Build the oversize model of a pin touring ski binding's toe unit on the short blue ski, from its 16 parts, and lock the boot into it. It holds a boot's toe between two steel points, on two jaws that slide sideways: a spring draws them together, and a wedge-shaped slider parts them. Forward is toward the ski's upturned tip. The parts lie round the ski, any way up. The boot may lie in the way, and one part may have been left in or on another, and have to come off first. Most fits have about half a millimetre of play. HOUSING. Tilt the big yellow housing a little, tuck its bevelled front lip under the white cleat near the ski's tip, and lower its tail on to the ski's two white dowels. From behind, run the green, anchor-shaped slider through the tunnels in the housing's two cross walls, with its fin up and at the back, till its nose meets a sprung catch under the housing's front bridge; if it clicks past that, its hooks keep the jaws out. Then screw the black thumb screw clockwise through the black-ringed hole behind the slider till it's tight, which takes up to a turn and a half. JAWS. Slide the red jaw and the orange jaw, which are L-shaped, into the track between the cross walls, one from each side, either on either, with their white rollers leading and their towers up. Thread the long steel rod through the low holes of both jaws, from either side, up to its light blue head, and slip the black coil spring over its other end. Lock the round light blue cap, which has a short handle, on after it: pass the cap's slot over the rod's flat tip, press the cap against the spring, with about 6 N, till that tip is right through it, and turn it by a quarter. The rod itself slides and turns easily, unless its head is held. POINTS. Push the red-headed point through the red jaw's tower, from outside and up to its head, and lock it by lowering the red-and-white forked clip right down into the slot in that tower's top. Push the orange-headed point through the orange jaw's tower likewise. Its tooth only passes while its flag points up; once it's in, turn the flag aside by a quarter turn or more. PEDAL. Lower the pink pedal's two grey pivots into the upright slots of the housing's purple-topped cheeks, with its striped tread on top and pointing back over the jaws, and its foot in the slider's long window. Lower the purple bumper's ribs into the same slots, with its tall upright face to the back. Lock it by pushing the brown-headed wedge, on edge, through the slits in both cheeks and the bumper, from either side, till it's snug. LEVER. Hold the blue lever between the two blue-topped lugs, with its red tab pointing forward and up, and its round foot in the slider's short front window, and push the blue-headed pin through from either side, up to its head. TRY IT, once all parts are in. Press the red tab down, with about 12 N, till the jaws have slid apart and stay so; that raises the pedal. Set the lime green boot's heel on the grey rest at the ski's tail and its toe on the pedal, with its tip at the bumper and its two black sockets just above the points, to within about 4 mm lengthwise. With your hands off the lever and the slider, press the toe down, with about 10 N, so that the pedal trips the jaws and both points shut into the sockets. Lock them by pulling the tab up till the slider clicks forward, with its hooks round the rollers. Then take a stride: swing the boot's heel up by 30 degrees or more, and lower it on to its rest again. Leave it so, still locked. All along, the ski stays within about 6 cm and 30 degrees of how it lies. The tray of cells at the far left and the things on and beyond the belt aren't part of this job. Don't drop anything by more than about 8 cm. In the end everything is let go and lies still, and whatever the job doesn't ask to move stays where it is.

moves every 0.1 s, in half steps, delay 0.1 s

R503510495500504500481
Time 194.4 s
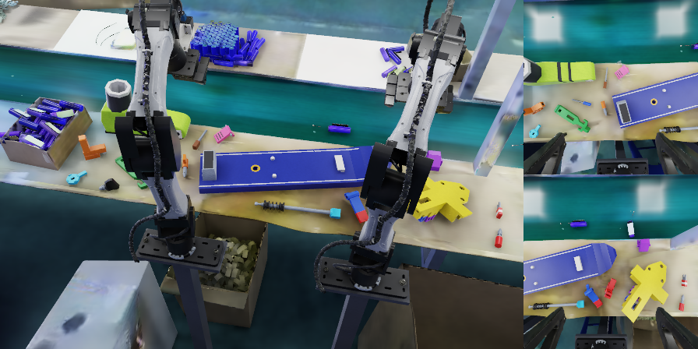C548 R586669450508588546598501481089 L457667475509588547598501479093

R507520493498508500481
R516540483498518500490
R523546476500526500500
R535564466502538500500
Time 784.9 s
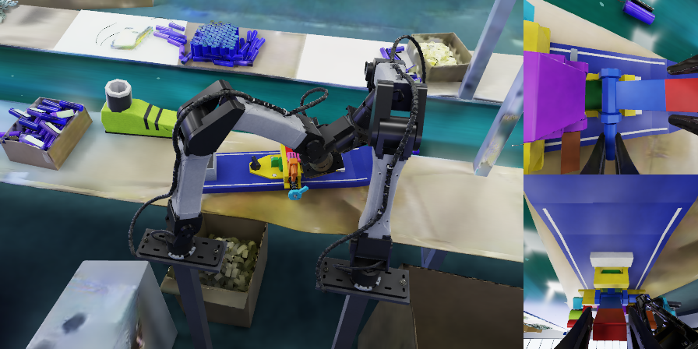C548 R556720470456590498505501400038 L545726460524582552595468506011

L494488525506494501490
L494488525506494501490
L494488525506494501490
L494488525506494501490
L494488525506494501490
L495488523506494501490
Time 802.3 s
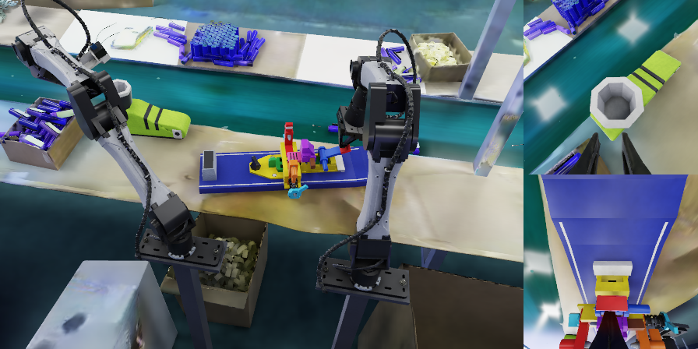C548 R557721471478597500506501400000 L393699510547571553560518422025

R512560488491498493500
R508562489491498495500
R506566485489498496500
R506562487489498496500
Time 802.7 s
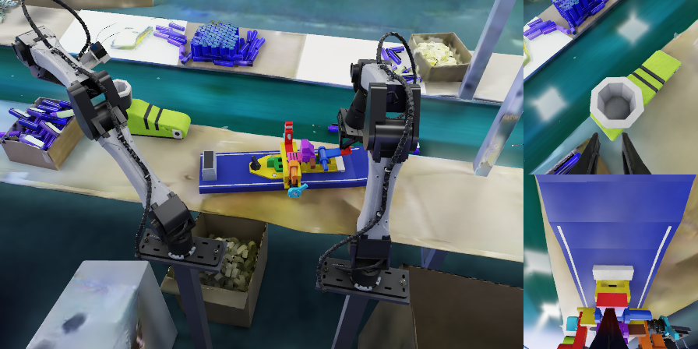C548 R557723471478597501506502400000 L393699510547571553560518422025

R506558487489498496500
R508556485489498496500
R507556483487498496500
R507554483487498496500
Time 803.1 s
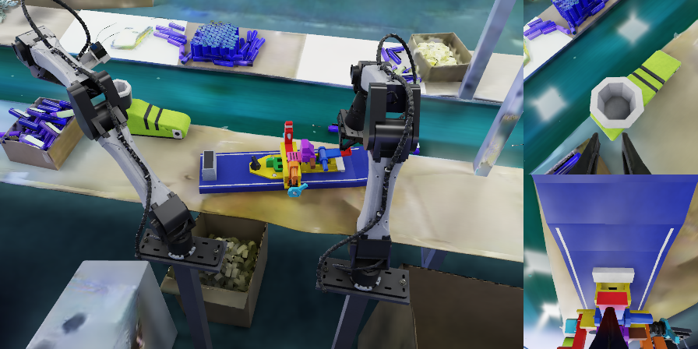C548 R557723471478597501506502400000 L393699510547571553560518422025

R507552483487498496500
R506552483487498496500
R506546485489498496500
R506528489495498497500
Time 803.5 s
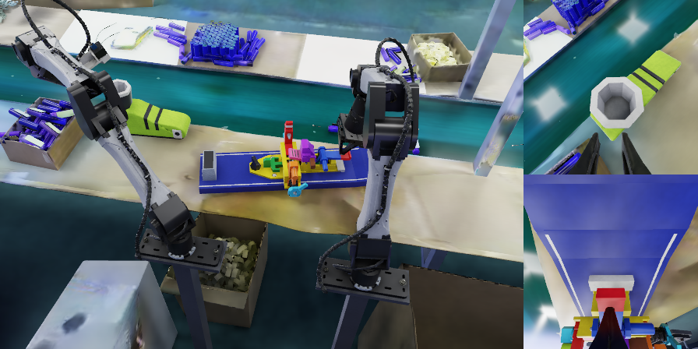C548 R557727470478597498506499400000 L393699510547571553560518422025

R506526489495498495500
R506526489495498495500
R505518493497498496500 L500502500498500500540
R502510498500500498500 L500502500498500500540
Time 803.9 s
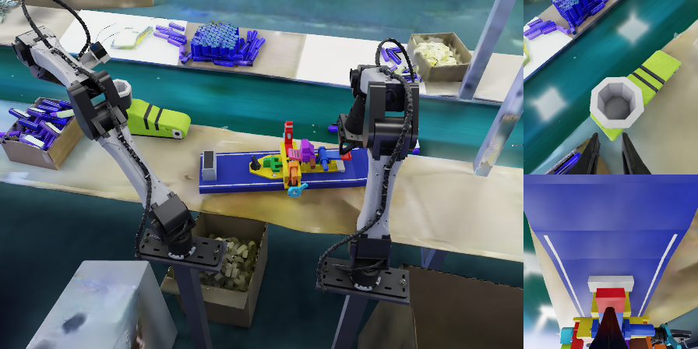C548 R557727470478597498506499400000 L393699510547571553560518422044

R502506498 L500502500498500500540
R500500500500500500500 L500502502500500500528
R500490500 L502502502500500500518
R500480500 L505504503498500498505
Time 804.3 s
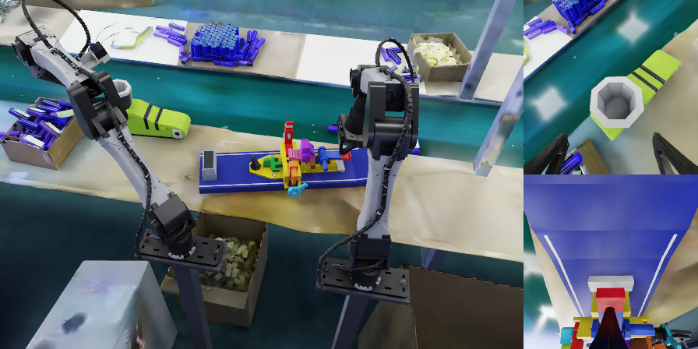C548 R557726470478597498506499400000 L393699510546571553560518422091

R500464500 L505506505
R500448500 L507508505
R502438498501500506500 L509512507497500496500
R503434491500500512500 L509518509495500495500
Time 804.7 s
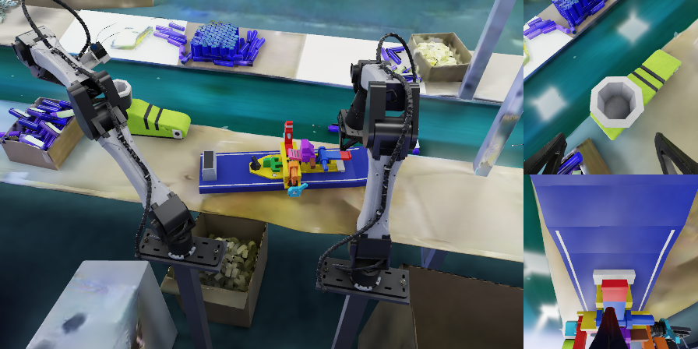C548 R557722472478597499506500400000 L393700510547571552560518422092

R502432486496498517500 L516522514495500495500
R502430486497498521500 L523530519493500493500
R498432484497496523500 L528538522490500489500
R493438483495496523500 L528538524490498489500
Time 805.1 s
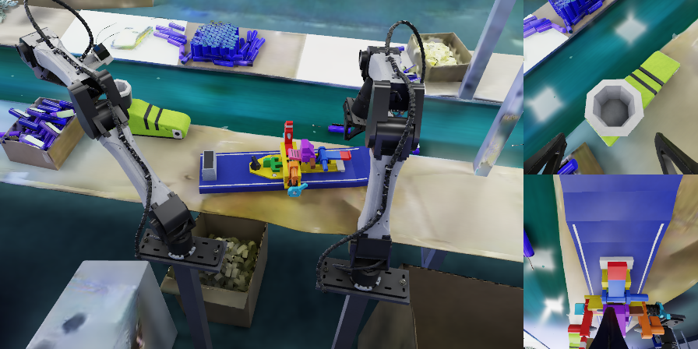C548 R559711473470595500505502400000 L396702512549572550560514421092

R491448481495496523500 L526538522492498489500
R491452483495496521500 L526546522490498489500
R489458483495496519500 L521540521493498491500
R490462485496498517500 L519534521495498491500
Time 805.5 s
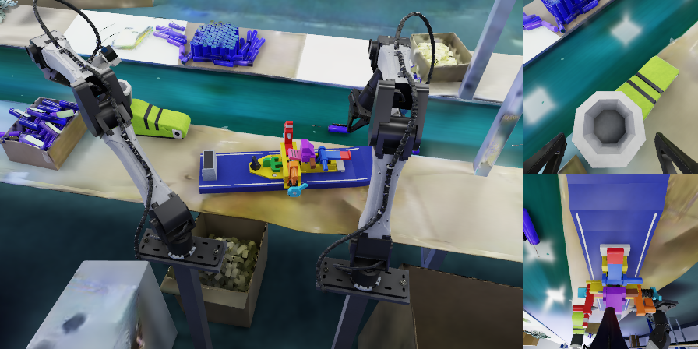C548 R560705472463593499506501400000 L400706514551572547560509421092

R490470485498498512500 L515532516495498491500
R490476487498498510500 L510528513495498493500
R493480491499498508500 L507526509495498493500
R493484493501500508500 L505526507495498493500
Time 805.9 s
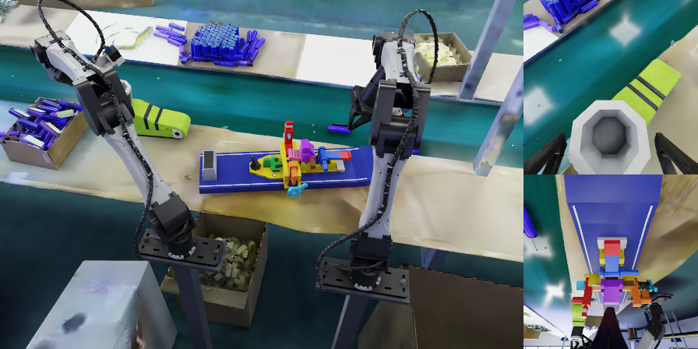C548 R559704471461592498507500400000 L401707515552572547561508421092

R493486493501500506500 L507526507495498493500
R493488495 L505526507495498493500
R493488495 L505526507497500492500
R495488495 L505524507497500494500
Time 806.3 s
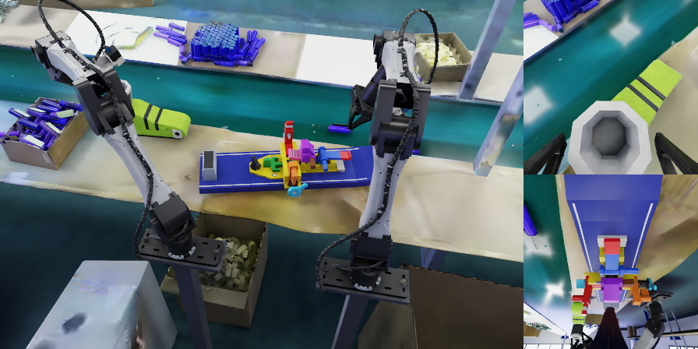C548 R559703471459591497506500400000 L401707515552572547561507421092

R497490496 L505522505497500494500
R500490498 L503514504
R500492500 L502506502
R500492500
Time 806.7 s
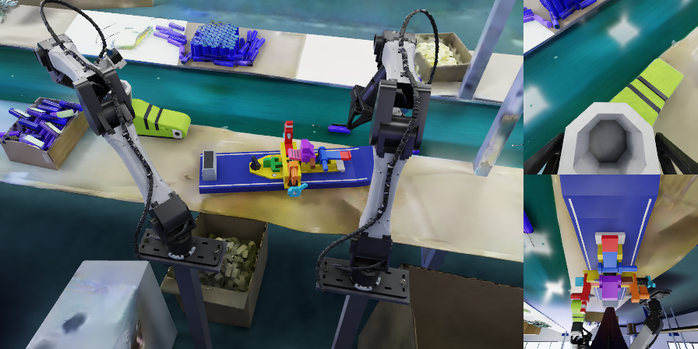C548 R559703470458591497507499400000 L402711516553572545562504421092

R500494500 L500494502
R500494500 L500494500
R500494500 L500496500
R500494500 L500496500
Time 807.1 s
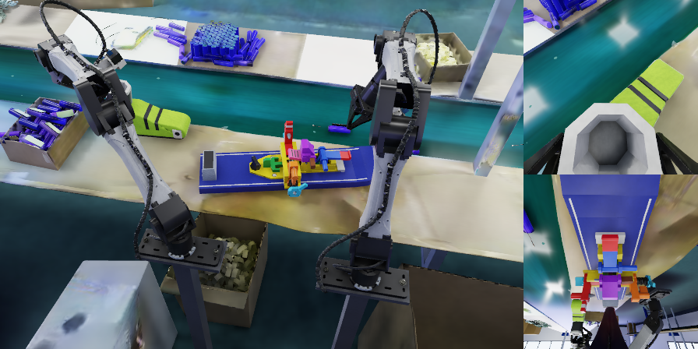C548 R558703470458591497506500400000 L402710516554571546562504421092

R500494500
R500496500
hold
hold
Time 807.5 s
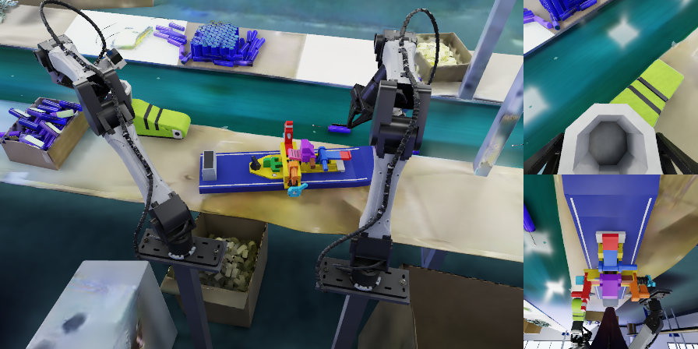C548 R558702470458591498506501400000 L402710516554571546562504421092

hold
hold
hold
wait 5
L500500498500500500460
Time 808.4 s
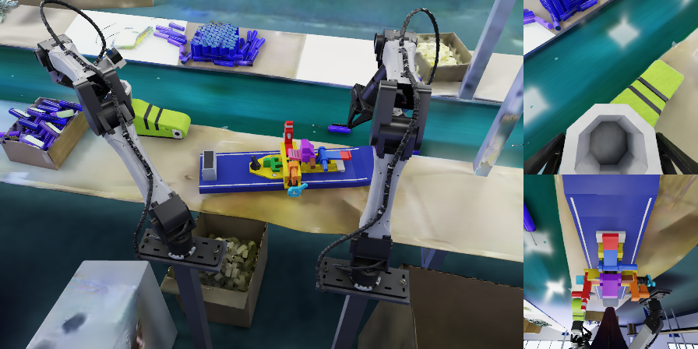C548 R558702470458591498506501400000 L402710516554571546562505421092

L500500498500500500460
L500500500500500500460
L502500500500500500460
L502500500500500500460
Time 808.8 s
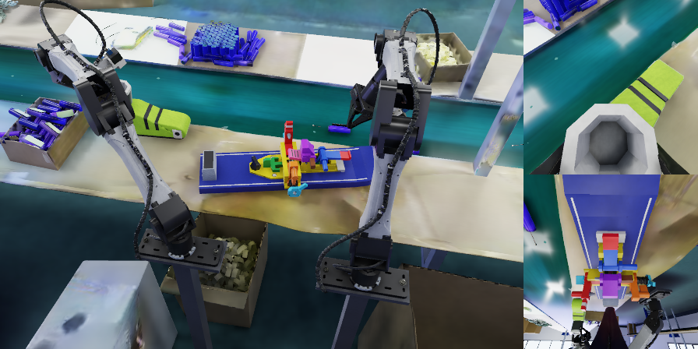C548 R558702470458591498506501400000 L402710516554571546562505421067

L500500498500500500460
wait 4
R489502494502490500500 L502492500
R478502485508480499500 L502482500
R457502470516462498500 L502472500
R437500459524446496500 L500462500
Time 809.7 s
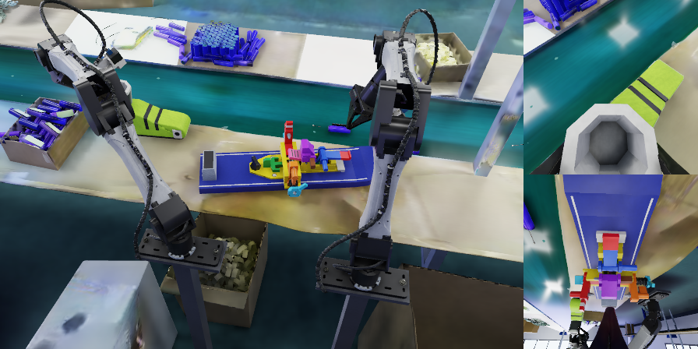C548 R556703468458591497513502401000 L401709516553571546562505421067

R427496457532436495500 L509448495
R429498460536432495500 L520442487499498496490
R438502467533436493500 L533450477497498494490
R447504474529442494500 L540452474497496494490
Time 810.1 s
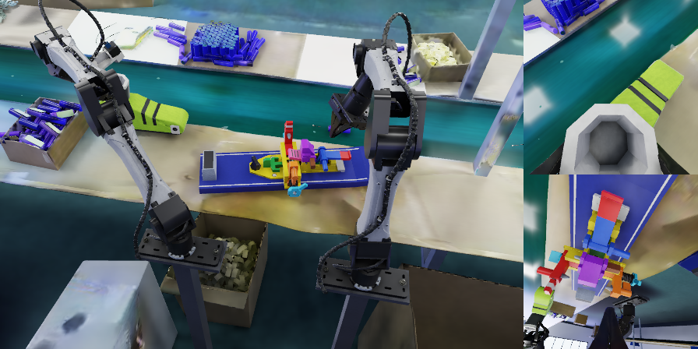C548 R544702460460592497543516411000 L402705515553572546562505421067

R461506484523454494500 L550444470
R472506488519464495500 L551432476509496503490
R485504496514478496500 L551430476513494504490
R494504499510486497500 L551434476513494504490
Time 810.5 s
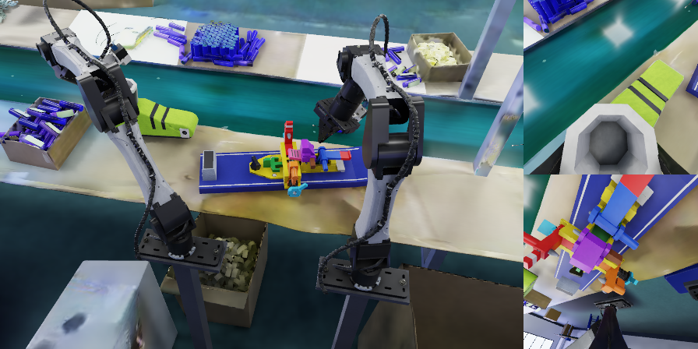C548 R538702457462593498560523423000 L411702508555572543562499422067

R498502502506492499500 L559440473512492502490
R500504500504494499500 L564442470510492502490
R500502500504494499500 L575440462510490502490
L581434459512490502490
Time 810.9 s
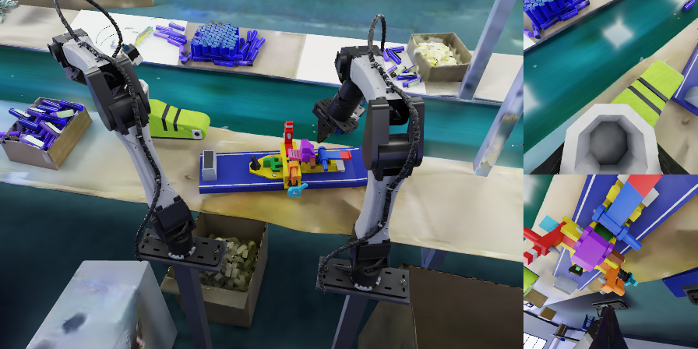C548 R538703457462593498562524425000 L421699502554572543564498423067

L588432454512490502490
L590434452512488500490
L593438449510488500490
L593440449508486499490
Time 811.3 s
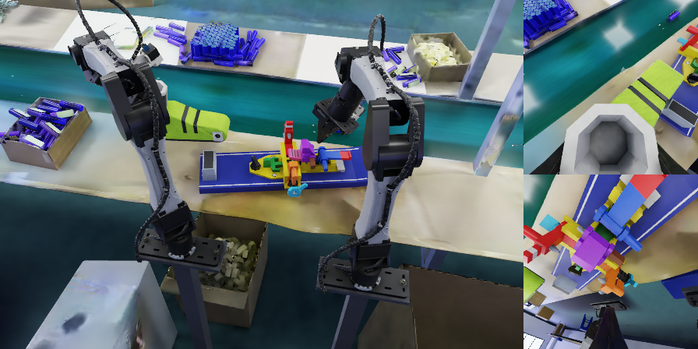C548 R538702457462593499563525426000 L439691490553572546566500425067

L593442449508486499490
L593444449508486497490
L591446450508484497490
L589446450508484497490
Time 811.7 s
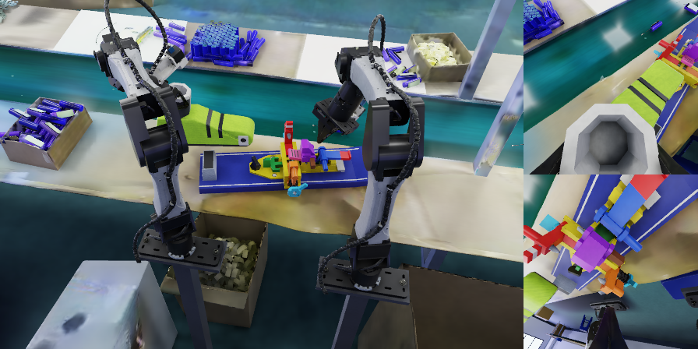C548 R538703457463593499563525426000 L455686479552572547567500426067

L586448453508482497490
L582448457507482495490
L570456469507480495490
L558462479507480495490
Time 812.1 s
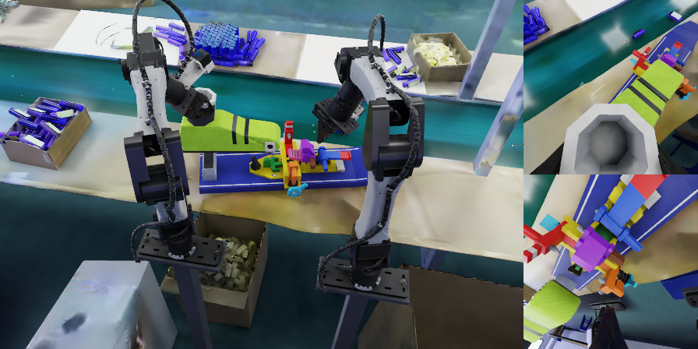C548 R538703457463593499563525426000 L471681468552572547568499427067

L536488499508480497490
L520508513512480498490
L506514525514482498490
L499504535518486499490
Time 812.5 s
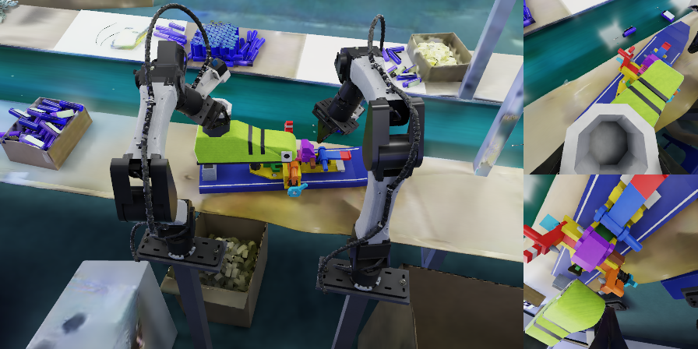C548 R538703457463593499563525426000 L477687462550574545572493431067

L498482539524490498490
L496480537522492501490
L493478535521494503490
L493476533519494505490
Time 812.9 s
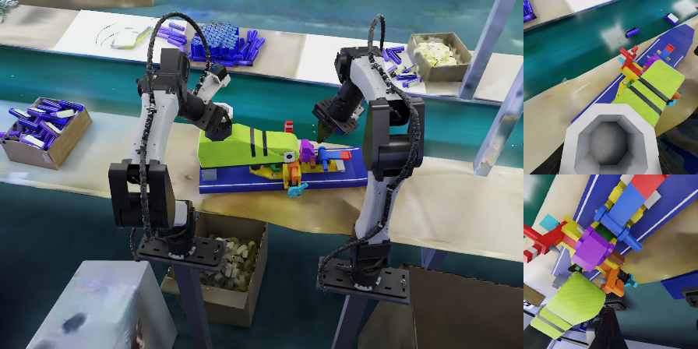C548 R538703457463593499563525426000 L478688463551572547573493432067

L493476531519496505490
L493476531519496505490
L492476529517496506490
L494478525515496504490
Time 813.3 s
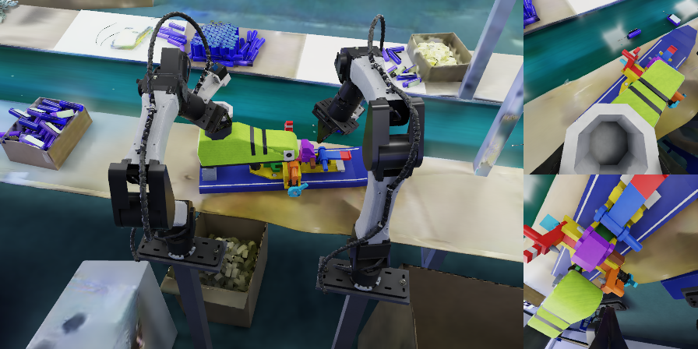C548 R538703457463593499563525426000 L477687465547572551575498434067

L499480518512498500490
L506478511510502497490
L507482505507502495490
L508484501505504495490
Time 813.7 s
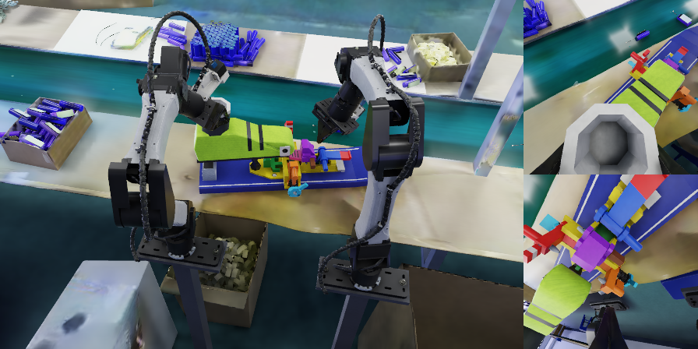C548 R538703457463593499563525426000 L476687467546571554575501434067

L508486499503504495490
L508488497
L506490497
L505496495
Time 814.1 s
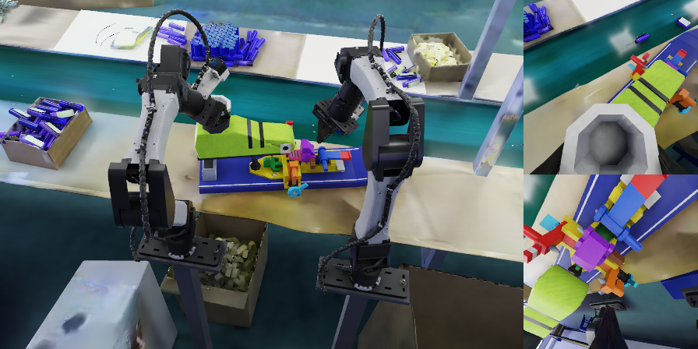C548 R538703457463593499563525426000 L477685467547570554575501434067

L503498495
hold
hold
hold
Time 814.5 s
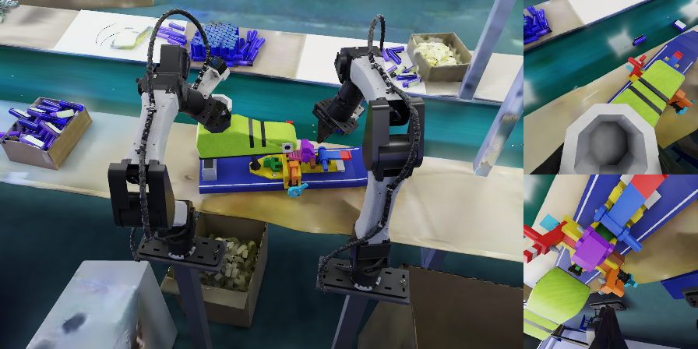C548 R538703457463593499563525426000 L477685467548569554574500433067

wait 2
L502510498
L504516499500498502490
L506522499
L506530499500496502490
L501536504498492502490
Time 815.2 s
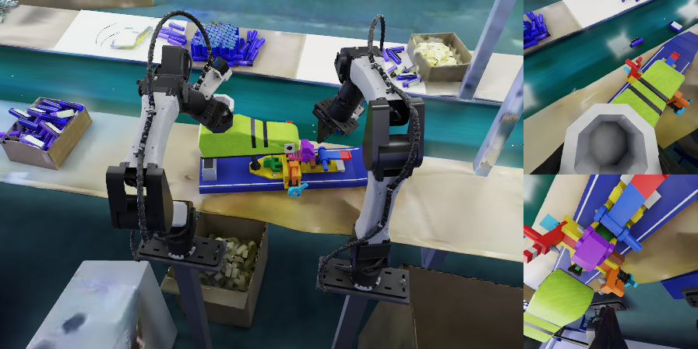C548 R538703457463593499563525426000 L479685466550568554573501431067

L499536506499492504490
L497530509501490504490
L494524511501490504490
L492520511500490502490
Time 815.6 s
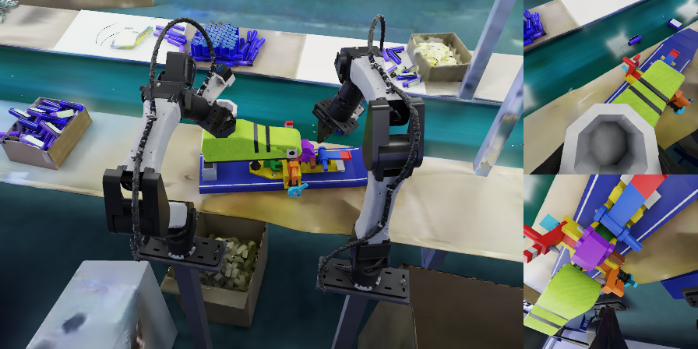C548 R538703457463593499563525426000 L480688465550568554573502431067

L490516512498490502490
L489518510498492502490
L489518508498492502490
L491518507496492503490
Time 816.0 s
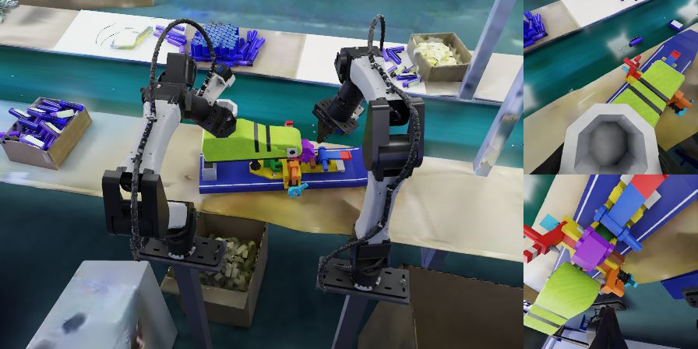C548 R538703457463593499563525426000 L480688466550567555573502432067

L493516507498494502490
L495508505
L495506505
hold
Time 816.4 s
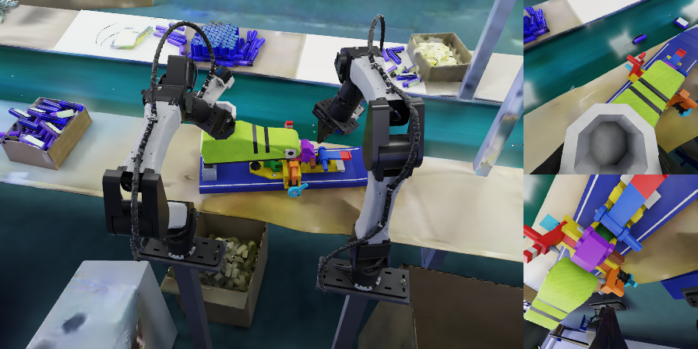C548 R538703457463593499563525426000 L479690466547568556575502434067

hold
hold
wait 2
L502506500
L504510499498500502490
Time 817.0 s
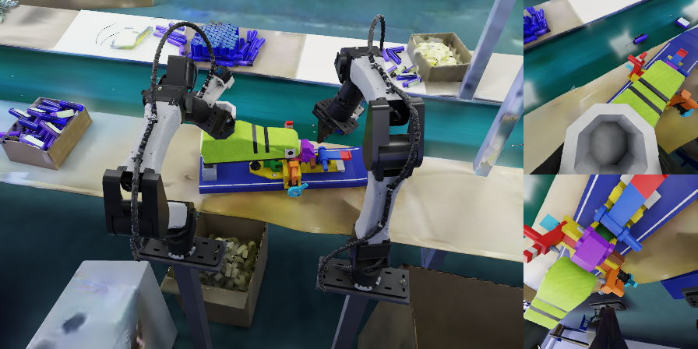C548 R538703457463593499563525426000 L479690467547568556575502434067

L506514499
L504512501500496502490
L504514499
L500512500498498502490
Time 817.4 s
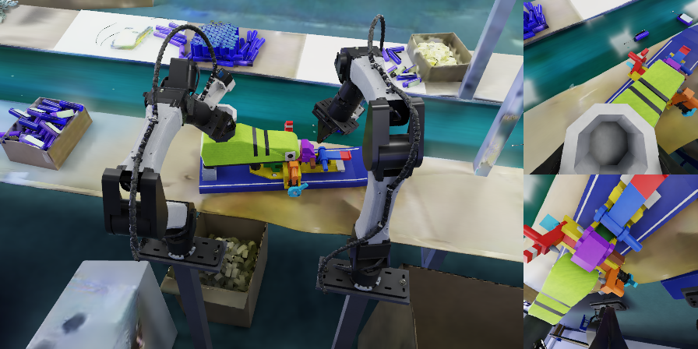C548 R538703457463593499563525426000 L480692467546569556575502434067

L497514496
L497518496495498505490
L497518496495498505490
L495518495495498505490
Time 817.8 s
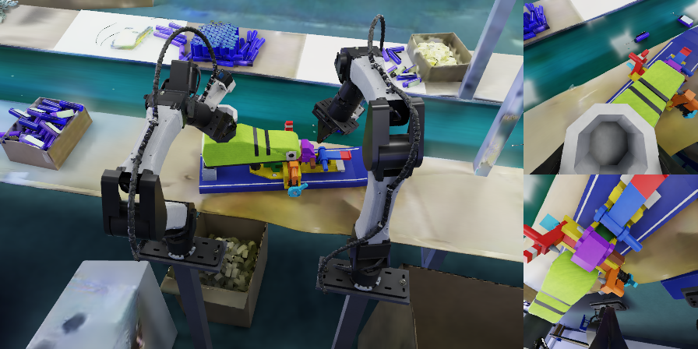C548 R538703457463593499563525426000 L480692467547568557576502435067

L495516495495498505490
L495516495495500505490
L495516493495500505490
L495516493495500505490
L495516493495500505490
L495516495495500505490
L495516495495500505490
L495514495495500505490
L495514495495500505490
L495514495495500505490
L497514494495500505490
L497512492495500505490
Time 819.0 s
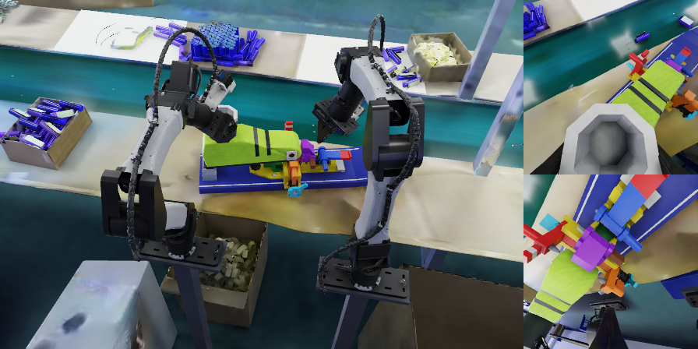C548 R538703457463593499563525426000 L480693467546568557576502435067

L497508494
L497508494
L497506494
L497504494
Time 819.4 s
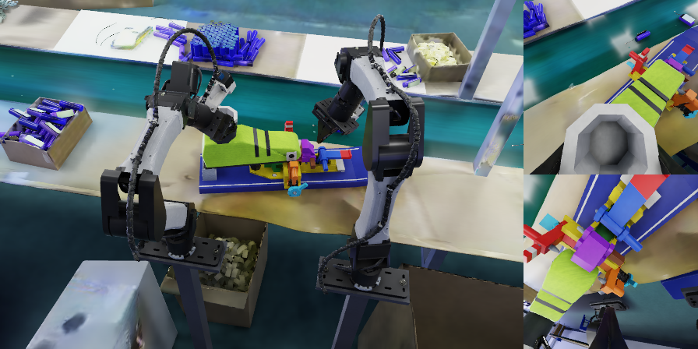C548 R538703457463593499563525426000 L480693466546569556576503435067

L497504494
L497504494
L497504494
L497502496
hold
R491500505504490497500
R481500511508478497500
R465500522513458494500
R454500533521444493500
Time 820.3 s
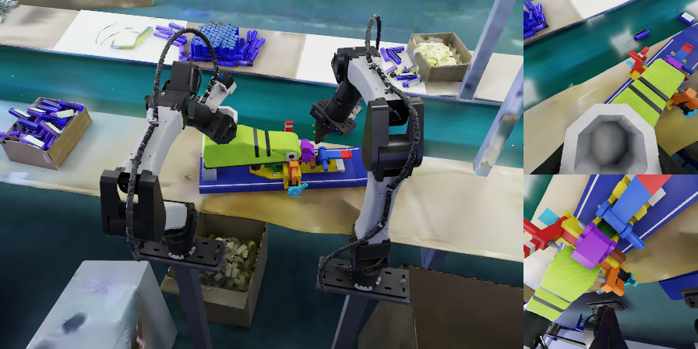C548 R534702458464593498572526435000 L480693466546569556575503434067

R444502547527426490500
R439506550530414487500
R439506554530412487500
R445508549530414487500
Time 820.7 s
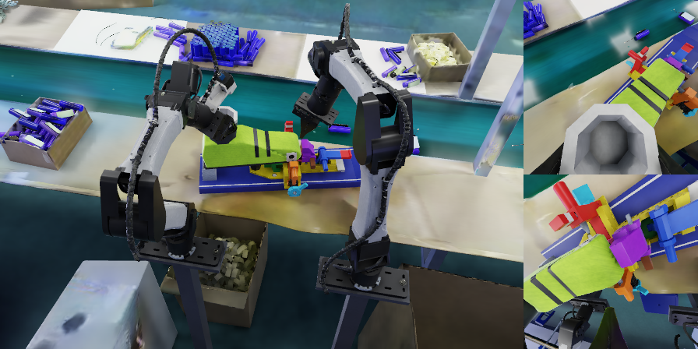C548 R524702463468595497590529468000 L480693466546569556575503434067

R459518539525428488500
R471528533521440491500
R486534524513462492500
R494536525510478497500
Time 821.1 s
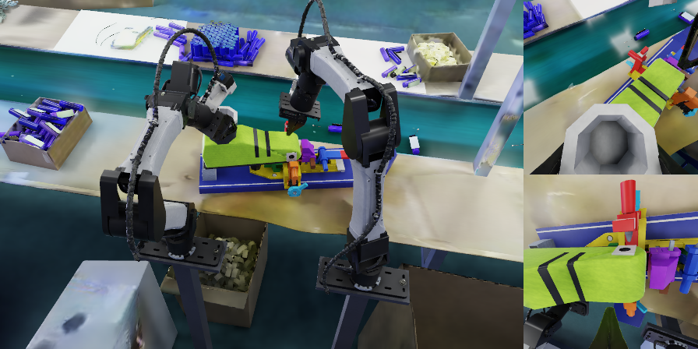C548 R519704466473596496596527500000 L480693466546569556575503434067

R497530523508488497500
R498526516504492497500
R498518516502494500500
R498516514
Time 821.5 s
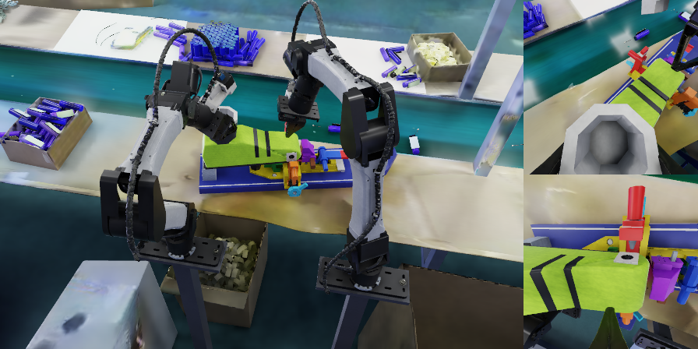C548 R519706467474596498596526504000 L480693466546569556575503434067

R498516512
R498516512
R498514512
R499510508
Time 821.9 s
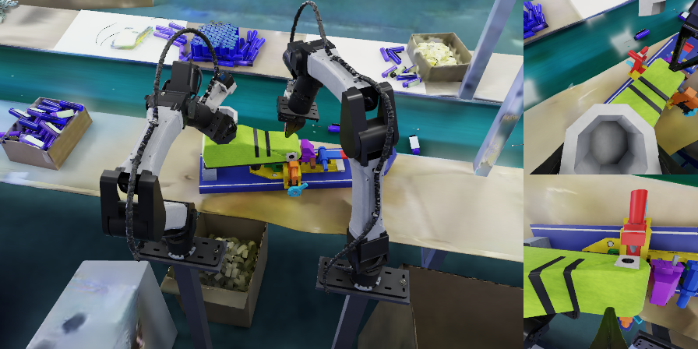C548 R518707468474597497596526506000 L480693466546569556575503434067

R501502506
hold
hold
hold
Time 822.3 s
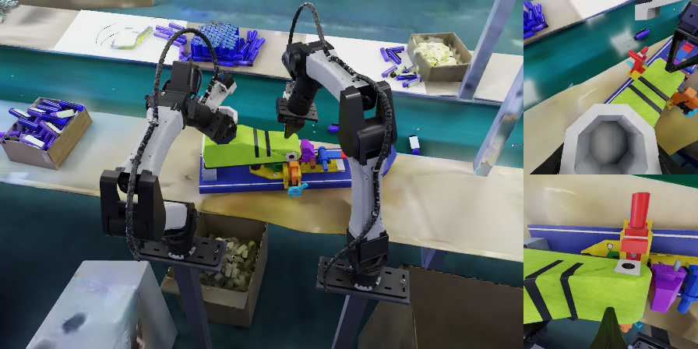C548 R518708468474597497596526507000 L480693466546569556575503434067

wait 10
R498506500502500500500
R496512503
R498520498500500498500
R501528496497500496500
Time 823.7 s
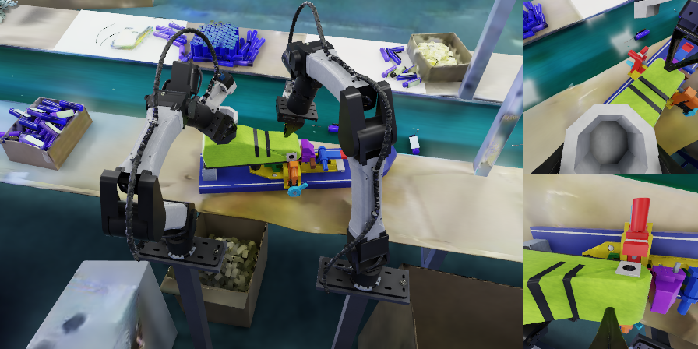C548 R518708469474596499596527507000 L480693466546569556575503434067

R503528491495500495500
R505530491495500495500 L502502502
R507532493495502493500 L506502501499500504490
R509534491495502493500 L507502503
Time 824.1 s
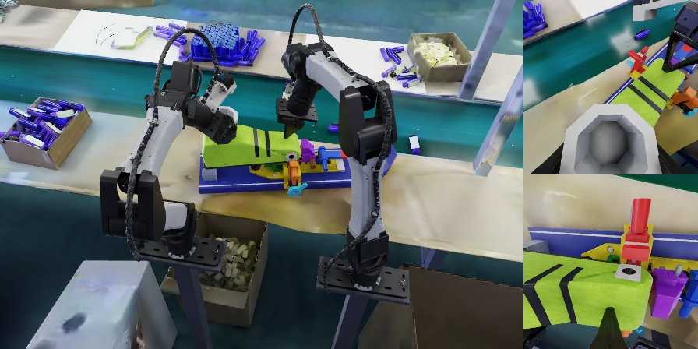C548 R518710469474596498596526507000 L480693466545569556575504434067

R509536491493502493500 L507502505499500506490
R509536491493500493500 L507502505501502506490
R509536493493500491500 L507500505
R507532493495502493500 L505498503
